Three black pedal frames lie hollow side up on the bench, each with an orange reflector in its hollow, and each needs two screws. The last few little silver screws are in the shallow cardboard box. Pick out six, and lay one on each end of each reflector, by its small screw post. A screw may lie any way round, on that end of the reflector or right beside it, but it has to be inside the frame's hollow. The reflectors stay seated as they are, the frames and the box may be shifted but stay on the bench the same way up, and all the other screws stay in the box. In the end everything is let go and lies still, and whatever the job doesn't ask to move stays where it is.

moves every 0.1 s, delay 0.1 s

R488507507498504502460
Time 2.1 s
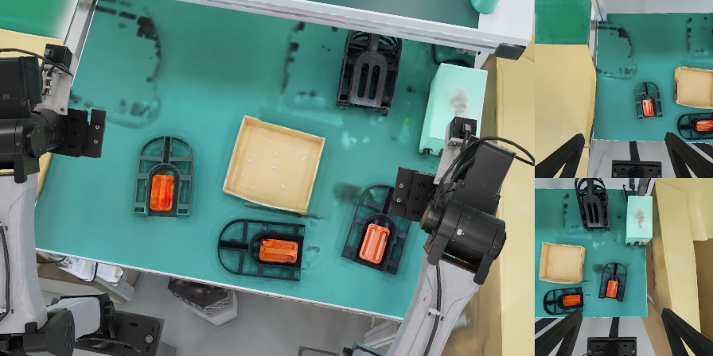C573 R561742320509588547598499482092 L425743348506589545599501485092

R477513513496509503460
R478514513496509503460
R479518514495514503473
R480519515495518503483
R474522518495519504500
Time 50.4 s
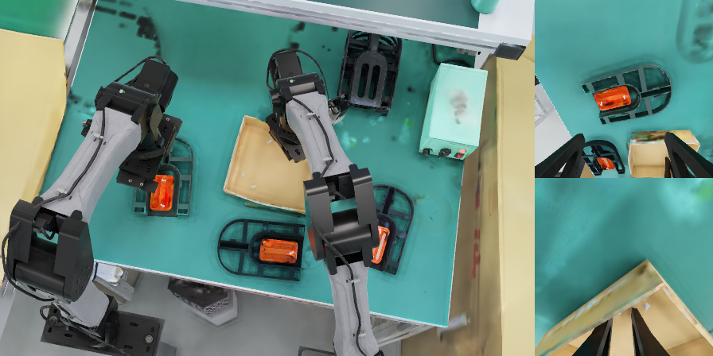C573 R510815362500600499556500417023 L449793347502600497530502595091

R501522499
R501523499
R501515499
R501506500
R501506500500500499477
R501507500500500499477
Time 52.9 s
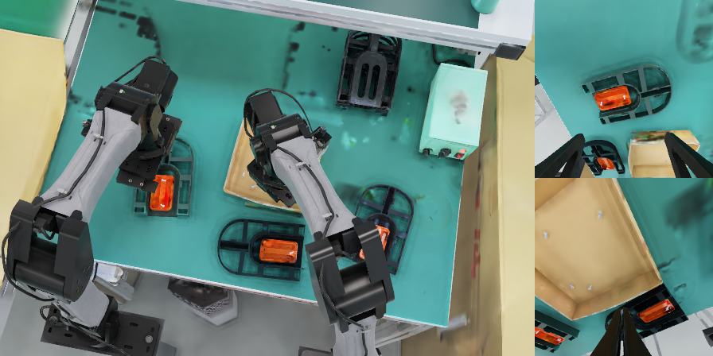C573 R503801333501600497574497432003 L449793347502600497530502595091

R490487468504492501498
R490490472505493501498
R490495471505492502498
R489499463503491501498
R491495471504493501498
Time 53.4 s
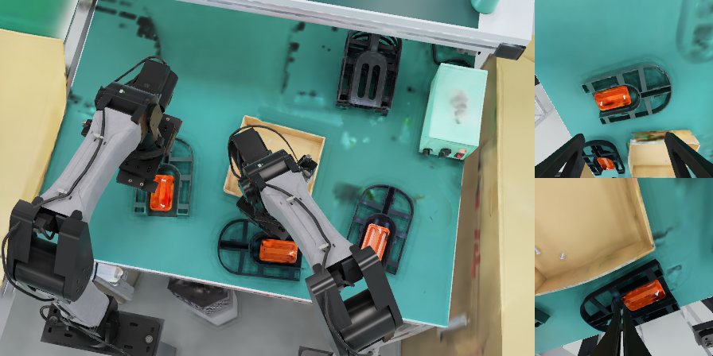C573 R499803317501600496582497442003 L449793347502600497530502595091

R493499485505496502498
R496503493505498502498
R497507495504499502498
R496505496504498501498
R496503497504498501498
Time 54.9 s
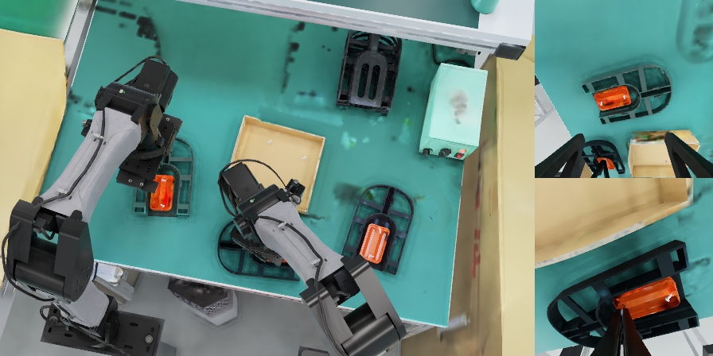C573 R496812313499600500585501447003 L449793347502600497530502595091

R501498495
R501497496
R502497497
R503497498
R503497498
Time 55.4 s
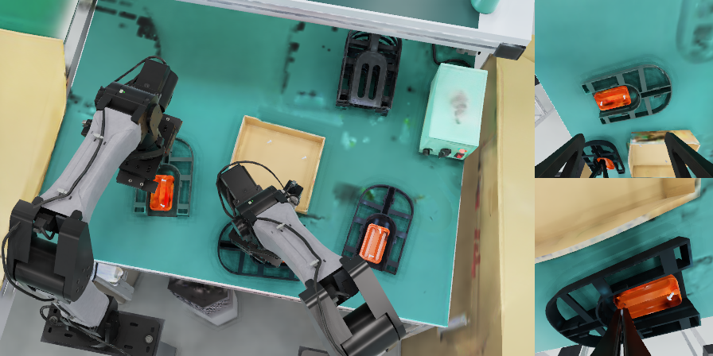C573 R496812312499600500586501448003 L449793347502600497530502595091

R503497498
R503497498
R502497499
R502497500
R501498500
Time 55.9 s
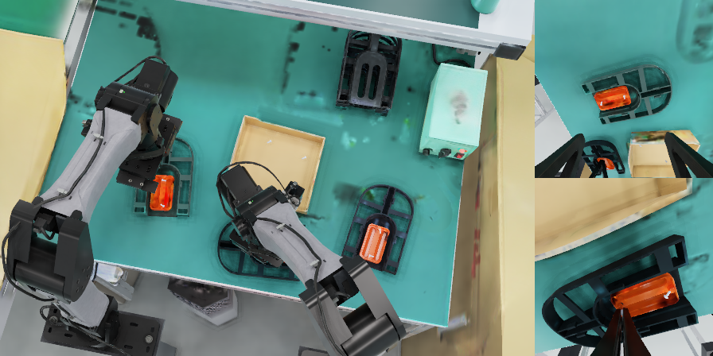C573 R497812311500600499585500447003 L449793347502600497530502595091

R500498501
hold
hold
hold
R500500500500499501514
R500500500500499501513
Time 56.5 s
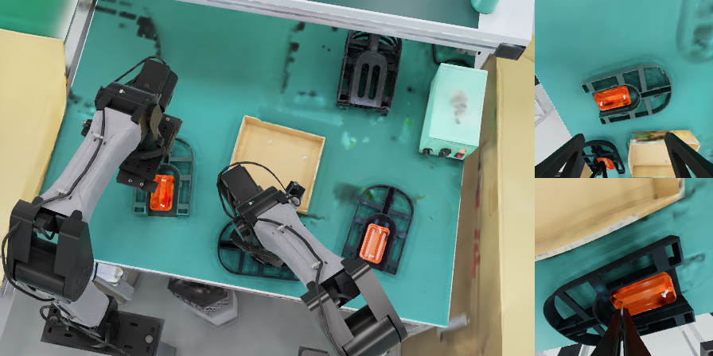C573 R497811311500600500585500447005 L449793347502600497530502595091

R500500500500499501510
hold
hold
hold
R499489501
R499478501
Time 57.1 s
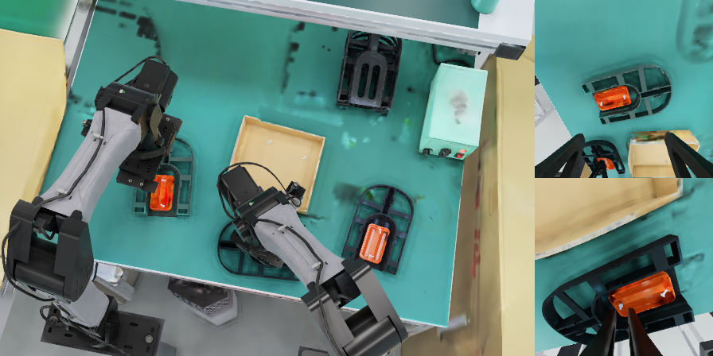C573 R497811311500600500585500448015 L449793347502600497530502595091

R498463501
R497451503
R498446503500500501540
R501447499498500500540
R502465495497500499540
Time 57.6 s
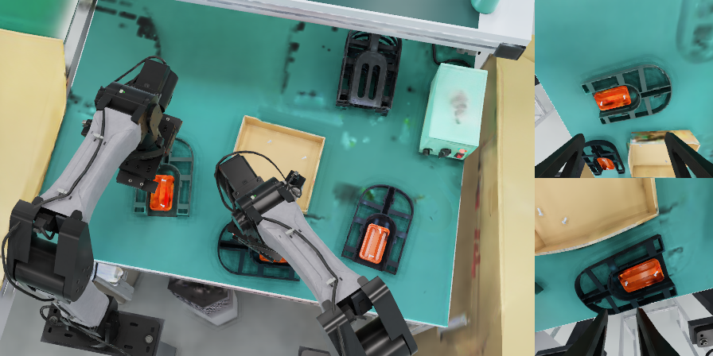C573 R496795313498600503585503448055 L449793347502600497530502595091

R503481494496500498538
R503494494496500498528
R501496498498500499510
R498496501
R497496503
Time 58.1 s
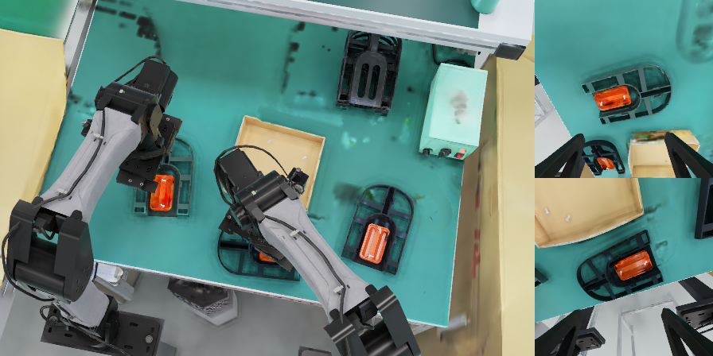C573 R497791311500600500585500448092 L449793347502600497530502595091

R497496503
R497498502
hold
R499502500
R499502500
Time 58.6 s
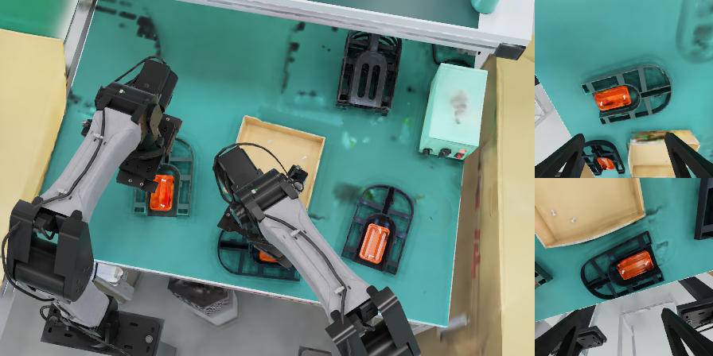C573 R497790312500600501585501448092 L449793347502600497530502595091

R499502500
R499502500
R499502500
hold
hold
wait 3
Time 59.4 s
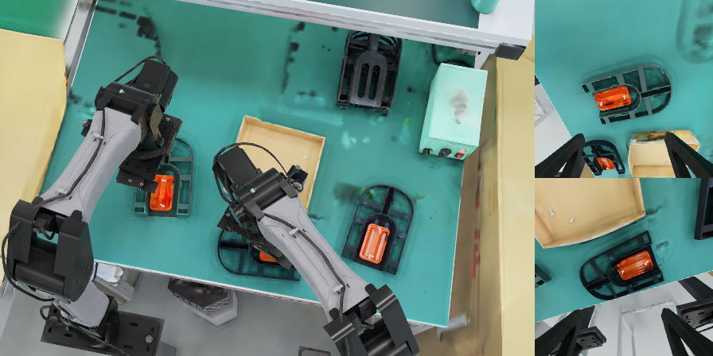C573 R497790312500600500585500448092 L449793347502600497530502595091

hold
hold
hold
hold
hold
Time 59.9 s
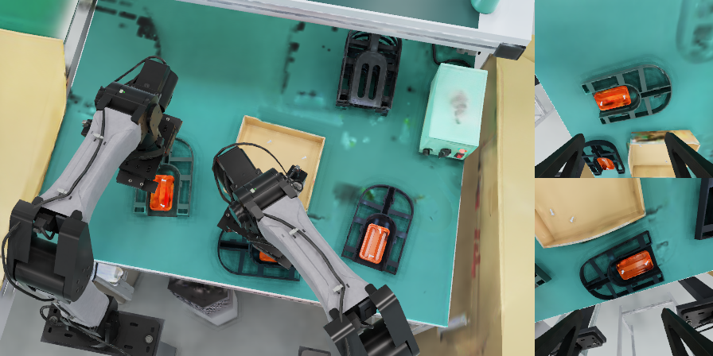C573 R497790312500600500585500448092 L449793347502600497530502595091

hold
hold
hold
hold
hold
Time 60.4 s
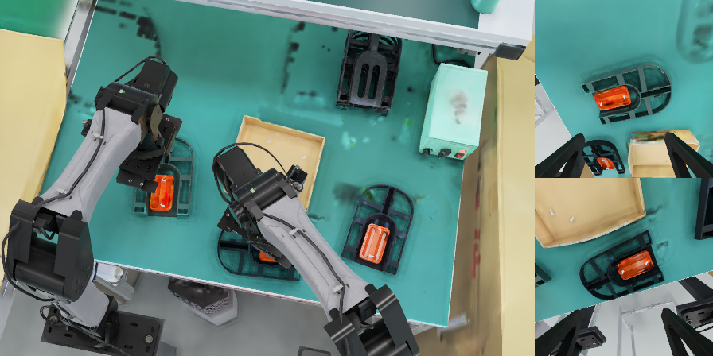C573 R497790312500600500585500448092 L449793347502600497530502595091

done
